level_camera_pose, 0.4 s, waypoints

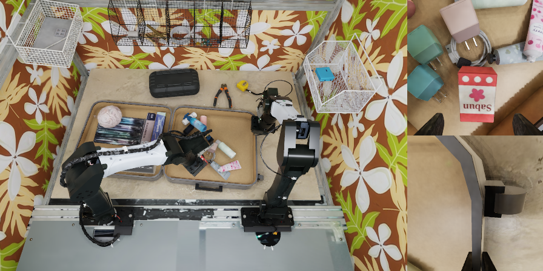R 252 906 504, -15 99 7, 98 15 -8, 9. L -15 863 348, 28 93 25, 66 0 -75, 69. Camera 958, 2 88 47, 100 -2 0
R563726376485599507598515492009 L496716337528593525566500425069

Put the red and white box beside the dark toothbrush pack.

R563726376485599507598515492005 L499730339529593522565497424070
